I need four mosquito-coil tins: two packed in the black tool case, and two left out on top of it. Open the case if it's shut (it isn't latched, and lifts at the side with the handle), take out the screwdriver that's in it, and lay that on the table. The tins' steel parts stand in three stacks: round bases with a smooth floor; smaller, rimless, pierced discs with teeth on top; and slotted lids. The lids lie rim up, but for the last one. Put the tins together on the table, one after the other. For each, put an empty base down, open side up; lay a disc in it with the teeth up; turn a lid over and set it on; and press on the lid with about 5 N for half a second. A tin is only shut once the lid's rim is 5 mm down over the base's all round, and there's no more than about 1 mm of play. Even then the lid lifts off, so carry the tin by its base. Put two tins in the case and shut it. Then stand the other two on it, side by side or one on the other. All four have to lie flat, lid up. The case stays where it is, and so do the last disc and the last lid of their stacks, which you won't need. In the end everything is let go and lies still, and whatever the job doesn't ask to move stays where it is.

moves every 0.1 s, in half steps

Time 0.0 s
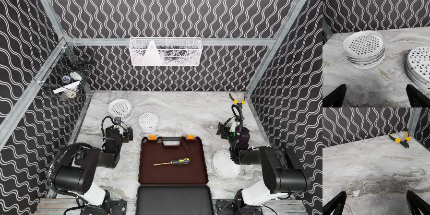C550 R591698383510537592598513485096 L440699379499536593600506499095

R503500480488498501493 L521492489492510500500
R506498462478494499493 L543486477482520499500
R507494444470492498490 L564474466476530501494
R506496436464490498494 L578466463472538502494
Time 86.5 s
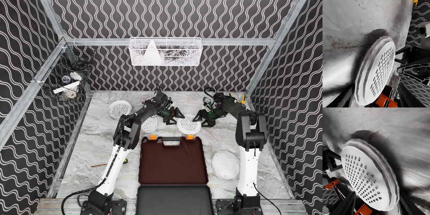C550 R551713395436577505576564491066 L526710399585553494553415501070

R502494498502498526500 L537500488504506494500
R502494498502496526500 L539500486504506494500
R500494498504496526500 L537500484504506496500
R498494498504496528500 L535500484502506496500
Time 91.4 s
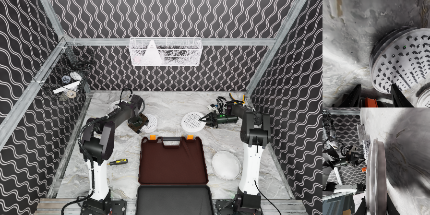C550 R554706394405530507529595496021 L470709383525595516562471573049

L490442539524492503500
L492442537524494501500
L492442535524494501500
L494444532522496501500
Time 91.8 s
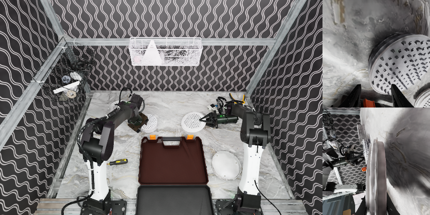C550 R554706394405530507529596495021 L469707385524595520561469573049

L498452526518498499500
L499470518512498499500
L501488512
L500498506
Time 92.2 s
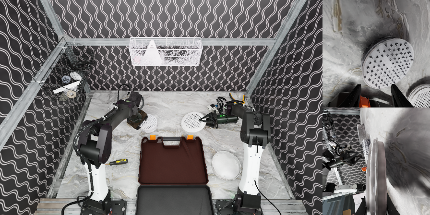C550 R554706394405530507529596496021 L468702387523593527560464572049

hold
R504474502500500496490
R506448502500500494490
R498416506500502492490
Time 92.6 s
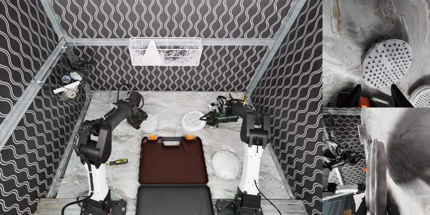C550 R554703395405530507529595495021 L468702388523593527560464572049

R489392511499502490490
R469368518500502492490
R453356525500504492490
R430378504496504494490
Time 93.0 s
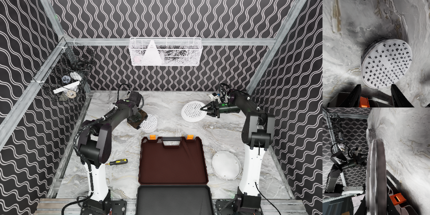C550 R552687399405531509531595498021 L468702388523593527560464572049

R419404483492508494490
R424440466492512494490
R434468462496516492490
R440486462502518494490
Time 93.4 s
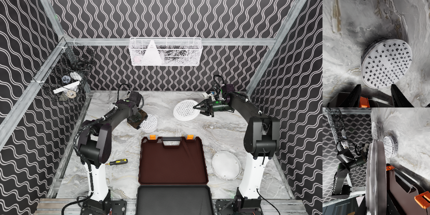C550 R538674390406532508531595490021 L468702388523593527560464572049

R440494464506520494490
R429492454510522493490
R419486449514524495490
R410480441516526497490
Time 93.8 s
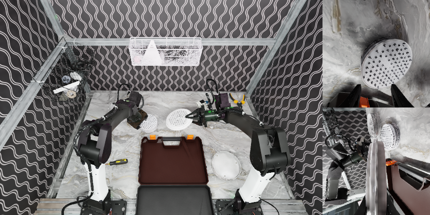C550 R526677376407536511534593485021 L468702388523593527560464572049

R406474439518530499490
R404472442518534499490
R406472443518536501490
R407470445518540503490
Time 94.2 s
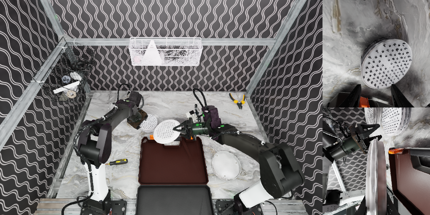C550 R510677357409539516537592484021 L468702388523593527560464572049

R411472447516542503490
R423488444516544505490
R437502444516544507490
R473536452515542509490
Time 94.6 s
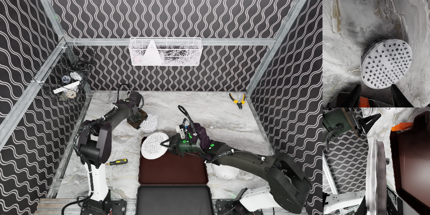C550 R497681341412543521540590484021 L468702388523593527560464572049

R498556460515540513490
R515552481517536517490
R515534491519532519490
R503492514521526523490
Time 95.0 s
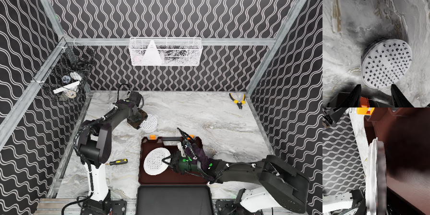C550 R499699328417548527544588480021 L468702388523593527560464572049

R496466526519522523490
R492452535519520523490
R492456531517518521490
R496466526513516517490
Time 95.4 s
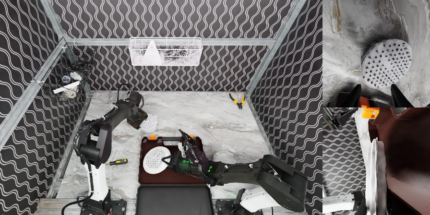C550 R498697329416543532539590481021 L468702388523593527560464572049

R497472522511514513490
R499476518509512512490
R499478514509510510490
R497480510509506510490
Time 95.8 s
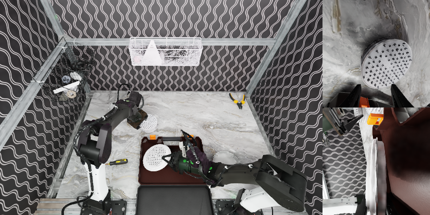C550 R498695331416539537535592482021 L468702388523593527560464572049

R496484508506502508490
R496488504
R498494502
hold
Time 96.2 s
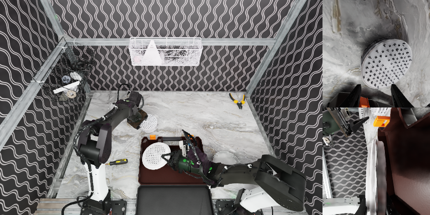C550 R498694332415536539532593484021 L468702388523593528560464572049

hold
hold
hold
R502526496
R502548494
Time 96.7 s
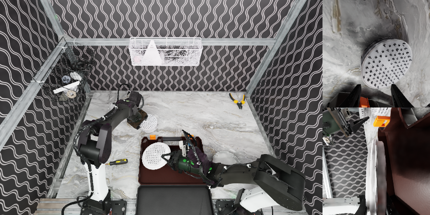C550 R498695332415536539532593484021 L468702388523593527560464572049

R502560494
R498552498
R490520503504500506490
R482502507507500510490
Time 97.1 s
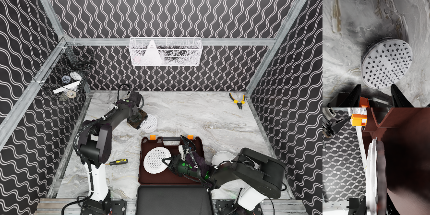C550 R499705331416539538535592482021 L468702387523593527560464572049

R486506505504500506490
R486512505502500502490
R490512501498500494514
R492510500493500486510
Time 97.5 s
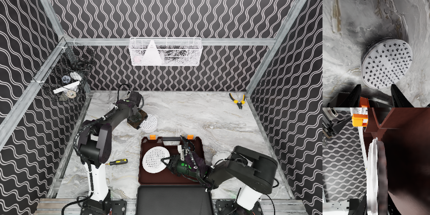C550 R497707332416537539533593483027 L468702388523593527560464572049

R496514498491500477523
R500514496488500473515
R508520492486500467515
R517532487484500461506
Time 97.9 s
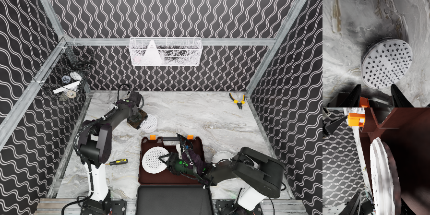C550 R496706333419546537541589479050 L468702388523593527560464572049

R527540482481500457507
R535542480484500459500
R541534478488498469500
R543526477493498476500
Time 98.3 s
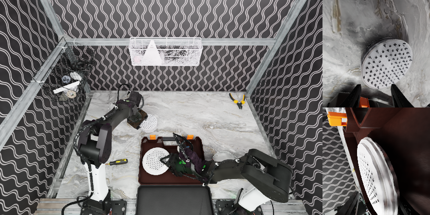C550 R499710331426558534552582474055 L468702388523593527560464572049

R543516477495498484500
R547516477497500486500
R551500475495500488500
R551482477497500490500
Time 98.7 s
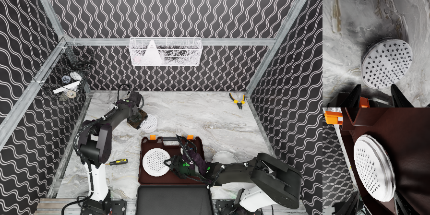C550 R504709328427560533554580474055 L468702388523593527560464572049

R551462477497500490500
R555460475495500488500
R547490477491498485500
R537516482489498483500
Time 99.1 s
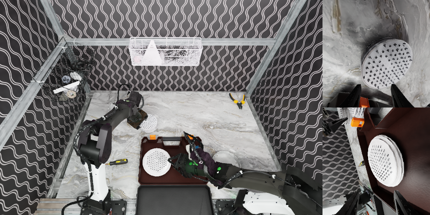C550 R509698326425556535551583476055 L468702388523593527560464572049

R527534486489498481500
R519530487491498485500
R515522489493498486500
R514520491493498488500
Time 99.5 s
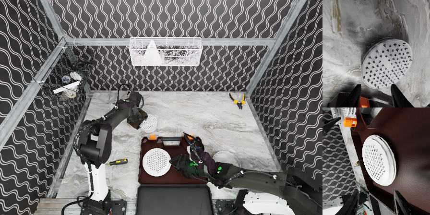C550 R510700326427560534554580474055 L468702388523593527560464572049

R512516493495498490500
R506508496498500494500
hold
hold
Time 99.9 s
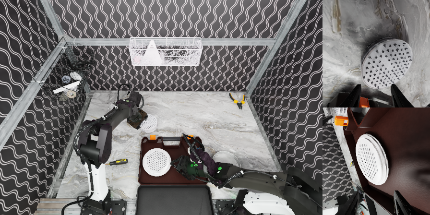C550 R512703324430564532558577473055 L468702388523593527560464572049

R498494502
R496492502
R496494502
R498494502
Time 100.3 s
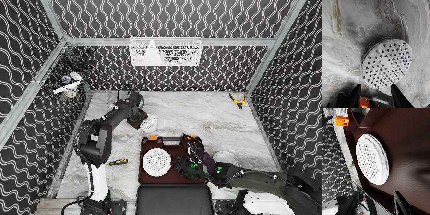C550 R512703324430564532558577473055 L468702388523593527560464572049

R498496502
R498496502
R498496502
R500496502
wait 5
R530494504507500490500
R559488509515502477500
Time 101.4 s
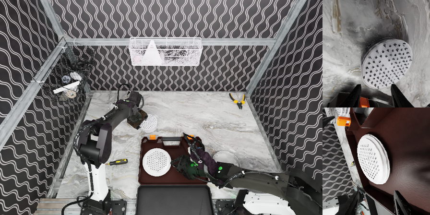C550 R513701325430563533558577474055 L468702388523593527560464572049

R595488508520500461495
R617496509521498447495
R643514506516494433493
R660530500511492423500
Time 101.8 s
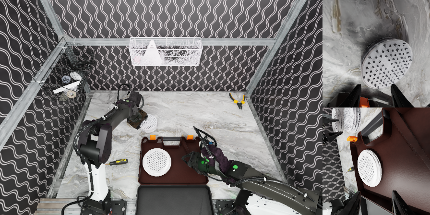C550 R525694329439567543567572482049 L468702388523593527560464572049

R678540495503486416494
R686544489497480412500
R681542483487472417494
R671538476479466421495
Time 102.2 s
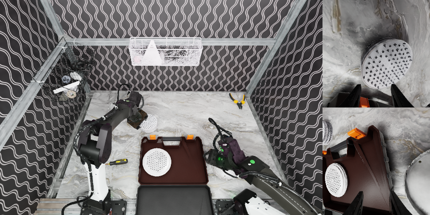C550 R557695334471583548590541484041 L468702388523593527560464572049

R655532471470460434494
R638526470465456444500
R633526472459452454494
R629522472456448461495
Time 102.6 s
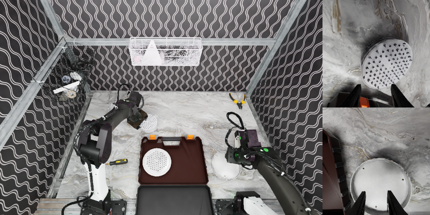C550 R580696335493592538598513486035 L468702388523593527560464572049

R607518476458450472495
R585512477463452482500
R545510477473462492500
R513510475480472499500
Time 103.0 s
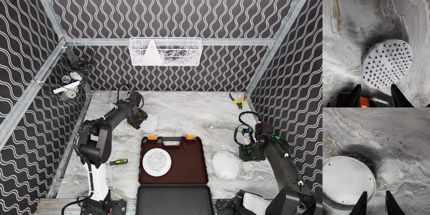C550 R598697335501598521600498502030 L468702388523593527560464572049

R494512474486480503500
R489510477486488505500
R489510479488492505500
R489510481488496507500
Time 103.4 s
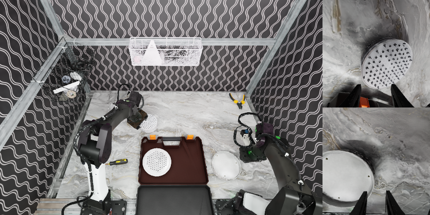C550 R598698334501598519600498508030 L468702388523593527560464572049

R491510483490498507500
R491508488494498504500
R494504494
R494502498
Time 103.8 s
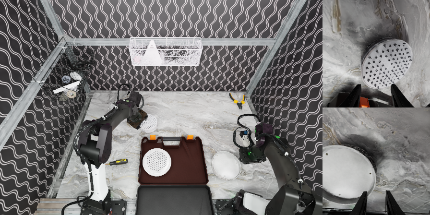C550 R597698332500599516600499509030 L468702388523593527560464572049

R496502498
hold
hold
hold
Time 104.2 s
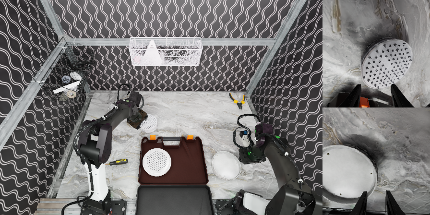C550 R597698332499599516600500509030 L468702388523593527560464572049

hold
R500530498 L494516502
R498558500 L488530503
R500566502 L488538503
R503556512 L490544497
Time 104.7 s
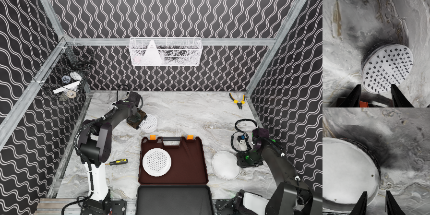C550 R596706329498599512600501509030 L467704389523593528559463572049

R505540520508502498494 L496544494
R505534520508502498494 L500538494
R505522516506502498500 L500528496
R505512514 L500520496
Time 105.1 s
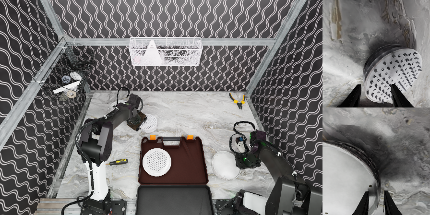C550 R596711330498599514600501509025 L467708389523593528559463572049

R503504512 L500514494
R503504510 L500514492
R502504506 L499514490
R500504504 L500512492
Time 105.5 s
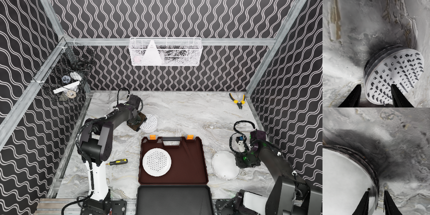C550 R597711332498599515600500509025 L467709388523593528559464572049

L500506496
hold
hold
hold
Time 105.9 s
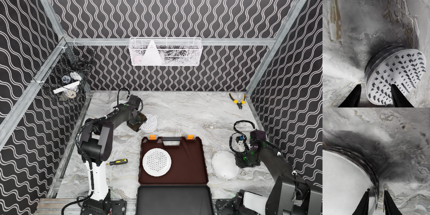C550 R597711332499599516600500508025 L467710388523593528560464572049

R502502498500498500475 L500506498
R502502498500498500475 L500510498
R502500498498498500491 L500510498
R504502496 L500508498
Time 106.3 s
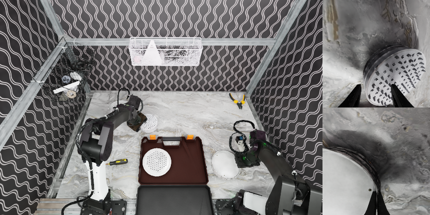C550 R596711332497599516600501508003 L467710389524593529560463571049

R504500496 L496508492504500494492
R504500496 L493508488511500489492
R502474496 L489508483515500485490
R502448496 L485506479515500485494
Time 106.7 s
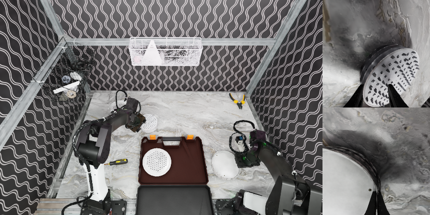C550 R596711332497599516600501509003 L468710389530589535557453567040

R497426510 L485506479515500485492
R494410530 L487506481515498485495
R477422578 L487504481515498485494
R459442613 L489504483515498485500
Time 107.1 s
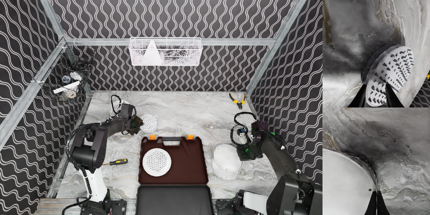C550 R595700339499599515599499512003 L466710388540579546552439560031

R446460643 L489504485515498485495
R447462655502510502498 L491504485515498483500
R443458658506512502498 L491504486517496483495
R437458656506512502498 L491502486517496481500
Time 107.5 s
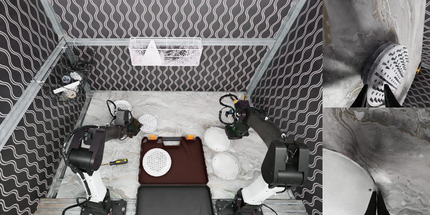C550 R588698362498599513599500513003 L466710387546571553547429553028

R427464647504510502498 L493502488515496481500
R422468637502510502498 L493502490515496481500
R421476619500510502498 L496502492515496481500
R422478605500510502498 L496500494517496479500
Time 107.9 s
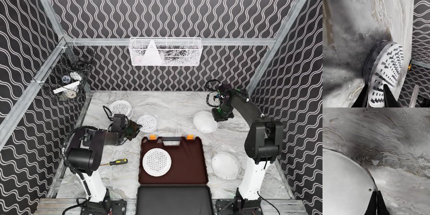C550 R574695390498599516599500513003 L465710385553559561539419544026

R429482584498510500498 L496500496519496479495
R434486572498508500498 L498500500521496479495
R434510542496508500498 L498500502513496483500
R435532518494506500498 L498500502505496490500
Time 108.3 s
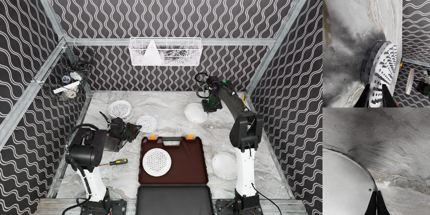C550 R564697403499599516599499511003 L465710385557547567532412535022

R443554477494506500498 L496488498505496488488
R452562463498506502498 L494476496511496485489
R461560454504506502498 L494468494515498481489
R466532470516506505498 L494466492513498481491
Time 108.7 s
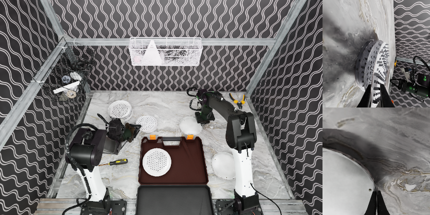C550 R558715392502600503599498511003 L464707385560538570526408528015

R470482506526506506498 L496458496511498483493
R475460524526506506497 L496458498505496488494
R482458531522504507498 L498454500503498490495
R487460525516504505497 L498444500506498492495
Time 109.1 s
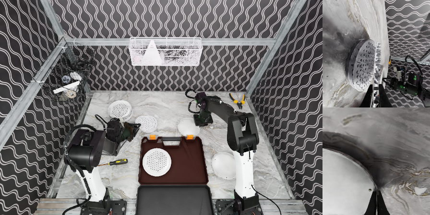C550 R556716392501600509599498510003 L464703385561533572522406525012

R491460517514504505498 L496444498504498492500
R491458515512504503498 L496446498504498492504
R491460513512502503498 L498450500506498494500
R493470510508502504498 L500454502508500494500
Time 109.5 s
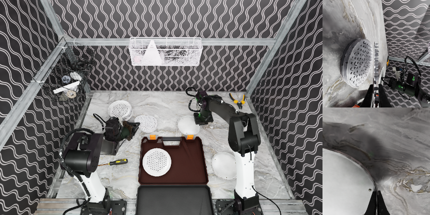C550 R555713393500599513600499509003 L464699384561532572520405526011

R494484506 L500462504506500496500
R496498504 L500466504506500496500
R496502502 L500464504508500496500
R496502504 L500460506510500495500
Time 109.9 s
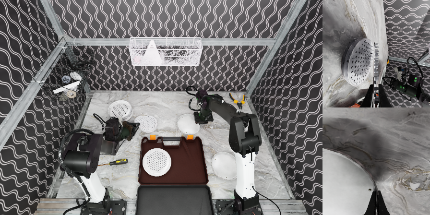C550 R555711393499599515600499508003 L464699384561533572519406527011

R498500502 L500462506510500495500
R498502502 L500474506508500498500
R498504500 L502484506
R498504500 L502490506
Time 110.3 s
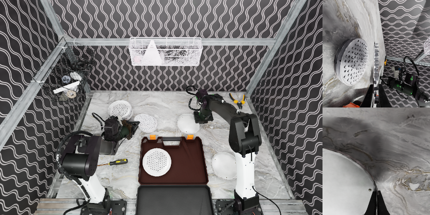C550 R555711394499599516600500508003 L464696384562531573518405525011

R500506498 L502492504
R500508496 L500492504
R500508496 L500492504
R500508496 L500494504
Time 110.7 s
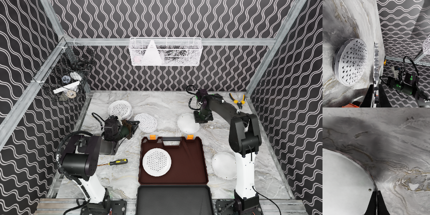C550 R554710394499599516600500508003 L464695384562530573518405524011

R502508496 L500496504
R502508496 L500496502
R502508496
R502508496
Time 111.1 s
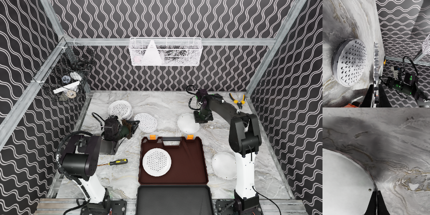C550 R554710394499599516600500508003 L464695384562529573518404523011

R502508496
R502506496
R502508496
R502506496
R502506498
R500504500
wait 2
